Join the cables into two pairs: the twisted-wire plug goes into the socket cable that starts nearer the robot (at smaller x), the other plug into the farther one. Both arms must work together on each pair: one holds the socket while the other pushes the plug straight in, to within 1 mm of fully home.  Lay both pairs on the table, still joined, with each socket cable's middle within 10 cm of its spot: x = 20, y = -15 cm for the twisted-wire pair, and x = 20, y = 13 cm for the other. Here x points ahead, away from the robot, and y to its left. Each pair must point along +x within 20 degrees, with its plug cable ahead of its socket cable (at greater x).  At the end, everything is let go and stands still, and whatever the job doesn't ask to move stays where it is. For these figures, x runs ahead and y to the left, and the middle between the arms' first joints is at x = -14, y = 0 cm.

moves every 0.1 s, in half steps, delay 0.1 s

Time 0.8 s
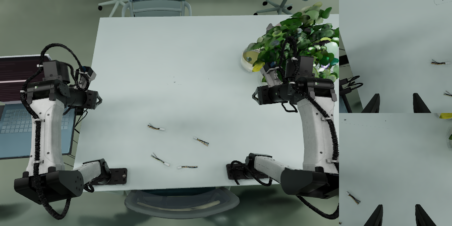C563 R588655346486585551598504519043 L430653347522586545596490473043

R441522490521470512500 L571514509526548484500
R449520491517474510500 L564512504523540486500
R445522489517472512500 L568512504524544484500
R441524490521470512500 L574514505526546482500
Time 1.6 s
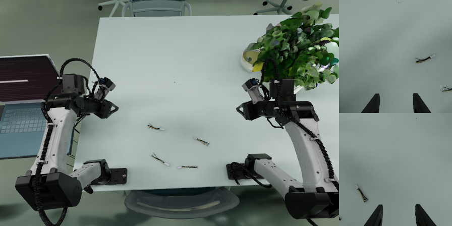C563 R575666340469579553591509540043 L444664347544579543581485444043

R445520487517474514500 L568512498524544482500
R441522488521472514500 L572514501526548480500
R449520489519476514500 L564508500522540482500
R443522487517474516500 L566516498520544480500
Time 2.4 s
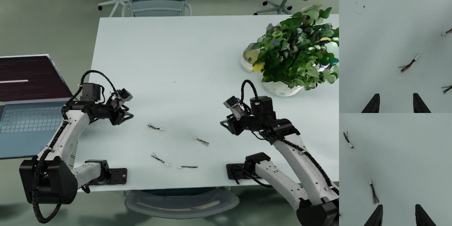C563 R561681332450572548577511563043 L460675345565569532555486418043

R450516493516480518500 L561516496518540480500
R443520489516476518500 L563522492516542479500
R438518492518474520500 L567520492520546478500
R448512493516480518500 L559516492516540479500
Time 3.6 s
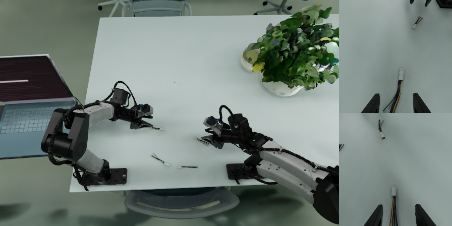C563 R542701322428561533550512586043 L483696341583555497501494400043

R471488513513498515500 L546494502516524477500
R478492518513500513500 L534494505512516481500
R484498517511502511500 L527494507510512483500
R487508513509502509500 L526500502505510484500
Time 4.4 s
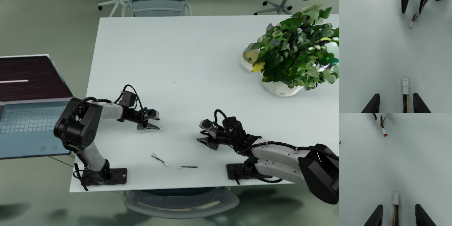C563 R538708323425558533547512587043 L489702342585552494490504401043

R489502509507500507500 L516508483493506489500
R491498509507500507500 L514506481491506489500
R491488509507500507500 L512502481489506489500
R493484507509500507500 L510498481489504491500
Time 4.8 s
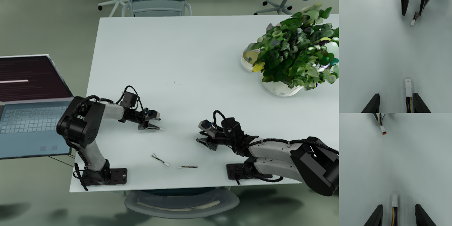C563 R537710323425558533547512587043 L490704343586551494490506401043

R493488505507500507500 L510494479489504491500
R495488506505500507500 L510494479489506491500
R496490504506500505500 L508494477489506491500
R496492502 L508496481489504491500
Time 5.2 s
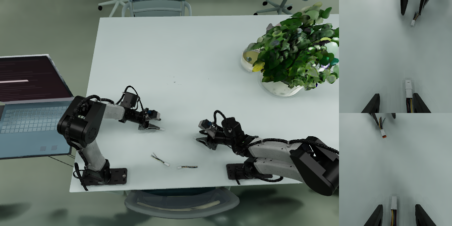C563 R537709324424556534547511587043 L490704342586550493489505401043

R498496502 L504498484491502493500
L503500490492502497500
L502498496
hold
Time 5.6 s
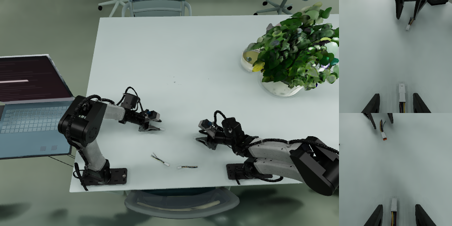C563 R536708324424554534547510588043 L491704340588547490488501401043

hold
hold
hold
R501508492496502498486 L500508500498500502486
R499514486494504495486 L502514498496502502486
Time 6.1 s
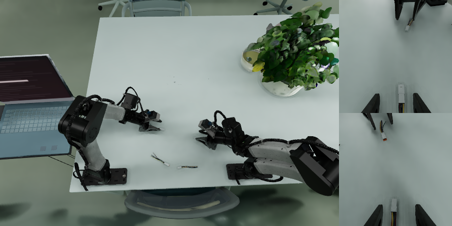C563 R536708324424554535547510588040 L491704340588546490488501401040

R500518482492504495492 L502520496494502503492
R499514488494504495500 L504514498
R500514498494504495500 L504508500
R500516502496504496500 L504506502500502500500
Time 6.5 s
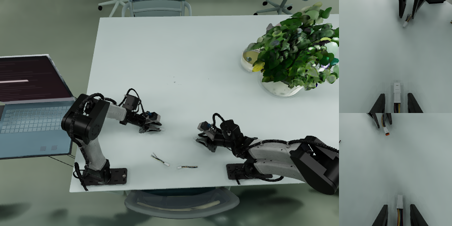C563 R536710322425557533548512587029 L491707339587547487487497401030

R498520504494504495500 L504510502498502502500
R496518504496502496500 L504512502
R496512504 L504506504
R493502505 L503502506
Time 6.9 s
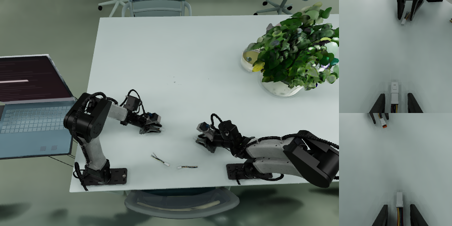C563 R536713321427560533549513586029 L491709338587548485486494401030

R496502504 L503498508
L503498508
L503498508
L503498508
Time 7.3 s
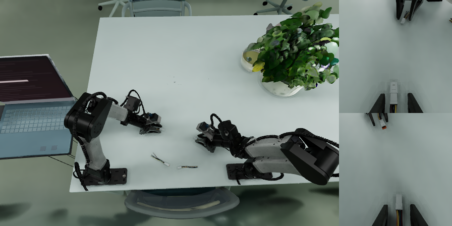C563 R536713322427559533549513586029 L491709338587548485486494401030

L503498508
L501498506
L500498504
hold
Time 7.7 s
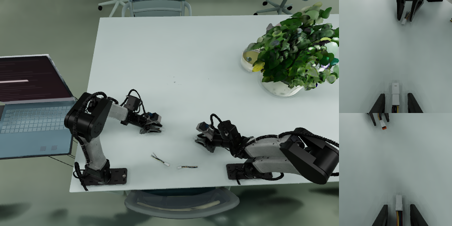C563 R536713322427559533549513586029 L492709338587548485486494401030

hold
R500498500498502498471 L500500502500500500471
R500496500498502498471 L500500502500500500471
R500496500498500500489 L500500500500500500490
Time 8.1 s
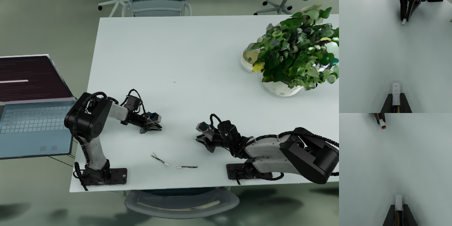C563 R536714322427560533550513586008 L492709339587548485486495401008

R502496500498500500493 L498502500500500500493
R499470506500494502493 L498476500500494500493
R497442510500486502493 L498452500500490500493
R489436529503472506493 L503440506500480500493
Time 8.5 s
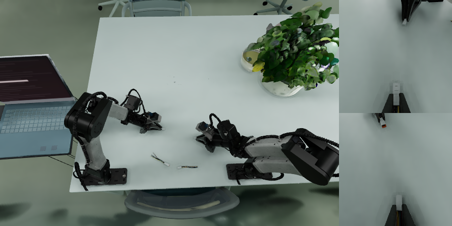C563 R535712323427560533550513586008 L492708339587547486486495401008

R484452543503456506493 L505436509500470498493
R484486541500444504493 L509462515496464500493
R481498534500434504493 L513480527496460502493
R475488530505430511493 L518486544500456500493
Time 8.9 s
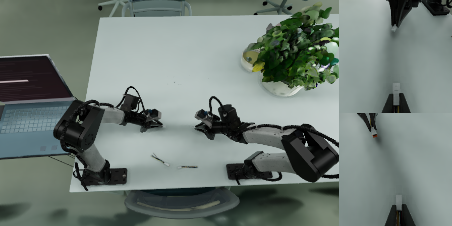C563 R534706334423559525539513591008 L493700339589546494496494400008

R473478536510430517493 L521480552504454498493
R475484532508430519493 L521476558508452497493
R481490528504432516493 L520470562510450497493
R483494527502434516493 L520472562511450495493
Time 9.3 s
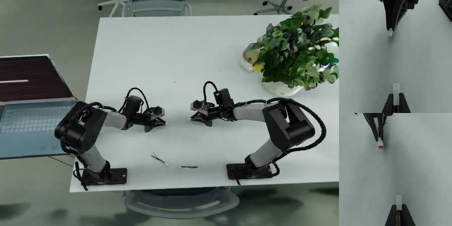C563 R530705347417556505511508599008 L497701344588547507513491401008

R486494523498436516493 L518472562511448495493
R488498519496436518493 L518474562511448495493
R491498515493438515493 L516478562509448495493
R501494490487456513493 L507484549509458495493
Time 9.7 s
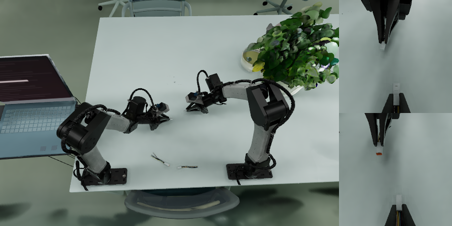C563 R526707360417554484481500598008 L502698349586546523529493405008

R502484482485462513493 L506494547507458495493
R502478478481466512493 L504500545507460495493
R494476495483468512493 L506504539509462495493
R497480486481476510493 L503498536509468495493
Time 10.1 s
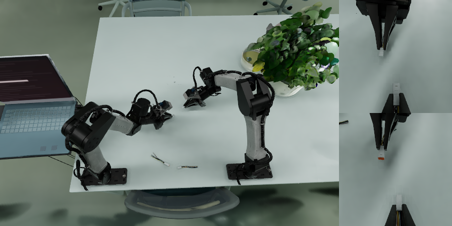C563 R524707366421554470461495592004 L505700353582546534542493409008

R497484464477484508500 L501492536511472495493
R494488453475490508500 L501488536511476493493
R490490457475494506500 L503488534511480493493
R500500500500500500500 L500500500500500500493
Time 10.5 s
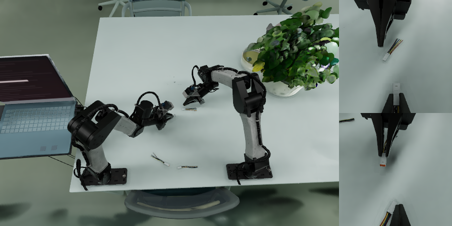C563 R523707367423553463454495589000 L506703354579547539548492413008

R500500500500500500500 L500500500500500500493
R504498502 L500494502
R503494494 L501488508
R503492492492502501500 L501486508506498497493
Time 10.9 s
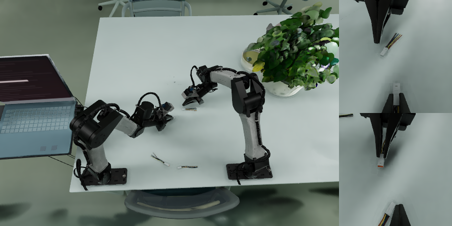C563 R522708368424555464453492588000 L506705353578550537548490413008

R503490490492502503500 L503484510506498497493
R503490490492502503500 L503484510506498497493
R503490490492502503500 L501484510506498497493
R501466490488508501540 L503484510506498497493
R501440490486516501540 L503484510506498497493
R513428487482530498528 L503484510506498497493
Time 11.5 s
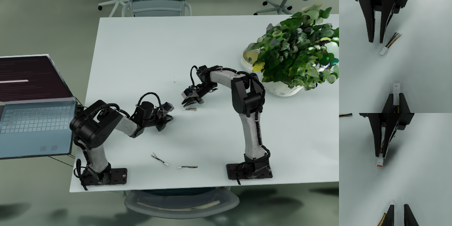C563 R522708368424555464454494588026 L506705353578550537548490413008

R525420486482540498500 L503484510506498497493
R535444491484548500500 L501486510506498497493
R542474504488552501500 L501486508506498497493
R527506511488554499500 L501490506504498498493
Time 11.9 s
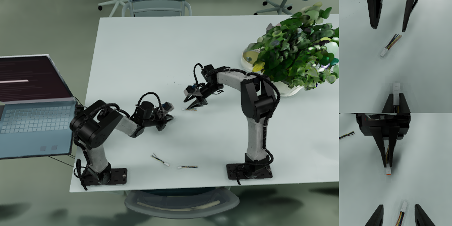C563 R526700362421555472470505595041 L506705353579549538548491413008

R506518519490554499500 L500492504
R489516527498542500500 L500494504
R485510533506530503500 L500496504
R486504537510522503500 L500496504
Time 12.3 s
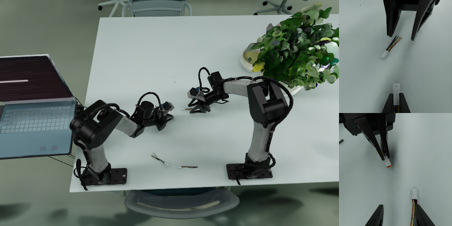C563 R529705360418555484494518598041 L506704354579548538547491412008

R487502527512514501500 L498496504
R488502519512510501500 L498496504
R489506515510508501500
R491508513510508501500
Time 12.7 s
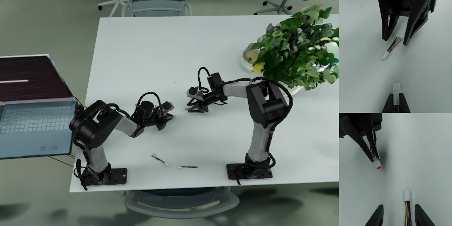C563 R527707362417555490501519598041 L506703354579548539548492413008

R493508513510508499500
R495506512510506499500
R497502510510504499500
R497498510510502501500
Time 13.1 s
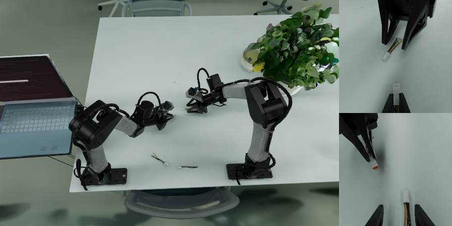C563 R527709362417555493504519598041 L506703354579547539548492413008

R497498508510502501500
R497498508510500501500
R497498506508500501500
R497496506508500501500
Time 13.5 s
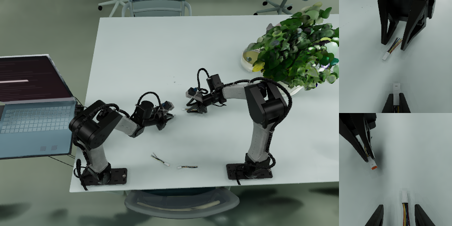C563 R526709363417555494504518598041 L506703354579547539548492413008

R498496504506500501500
R500496504
R500494504
R500494504
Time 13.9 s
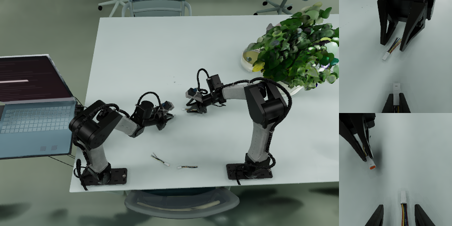C563 R526710363417555495504516599041 L506703354579547539548492413008

R500494502
R500494502
R500494502
R500496502
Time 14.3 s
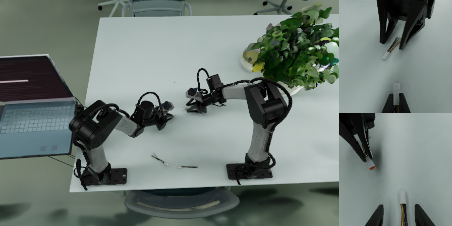C563 R526709363417555495504515599041 L506703354579548539548492413008

hold
hold
hold
R496506502500500498487
R494512503498498498487
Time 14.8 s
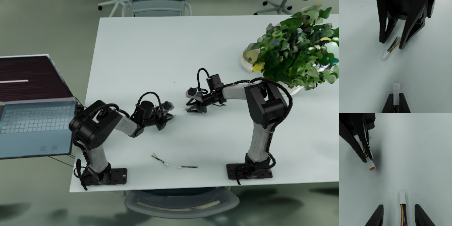C563 R526709363417555495504515599039 L506703354579548539548492413008

R491516505498498498492
R491518505
R491524505494498497500
R489530505494498497500
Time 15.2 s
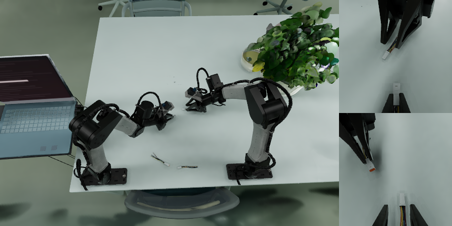C563 R525709364417555495504514599029 L506703354579548539548492413008

R489536507492498497500
R492540501490498497500
R494536501490498497500
R496530500492498497500
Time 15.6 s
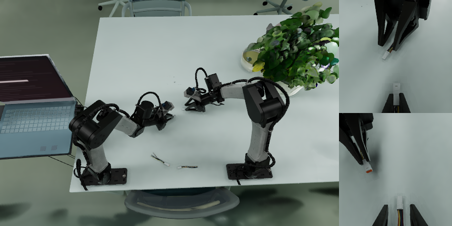C563 R524710364417555494503515599029 L506703354579548539548492413008

R498524500494498497500
R498526498492500497500
R498526496492500497500
R498524496492500497500
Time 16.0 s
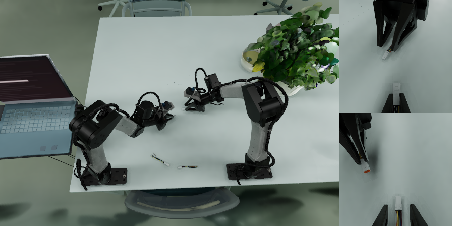C563 R524711365417555494503515599029 L506703354579548539548492413008

R498514498
R500506500
hold
hold
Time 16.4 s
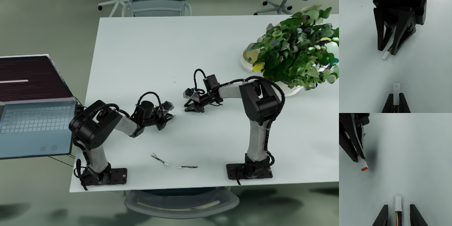C563 R524713365417556493503517599029 L506703354579548539548492413008

hold
hold
R502502498498500500471
R500500498500500500471
R500500500500500500489
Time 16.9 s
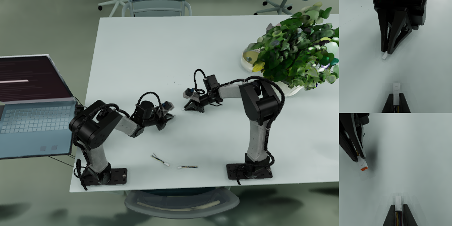C563 R524713365417556493503517599009 L506703354579548539548492413008

R500500500500500500493
R500500498500500500493
R500500500500500500493
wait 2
R500478500502490504493 L502492502502498498493
R500456500501480508493 L503482506
R500446500503468512493 L503476510504494496493
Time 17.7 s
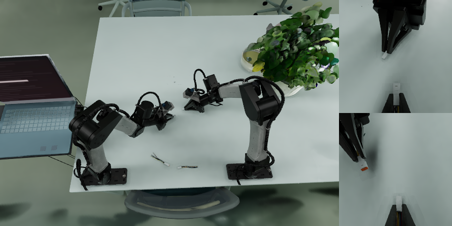C563 R524712365418556492501517599008 L506703354579548539548492413008

R501450490502458518493 L504472516506492497493
R504466478498454520493 L504478518506490497493
R509478471494454520493 L506484521507488495493
R502482462494454520493 L506490519507488495493
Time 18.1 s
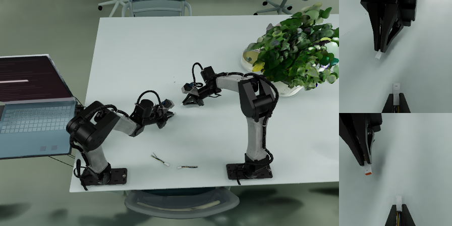C563 R522706369417552479482511598008 L507700356579545542549494413008

R494480457494456520493 L508492521509488493493
R494480455494466518493 L508496519507490493493
R494484457493474515493 L506502517505490492493
R492486459491480513493 L505510513501492494493
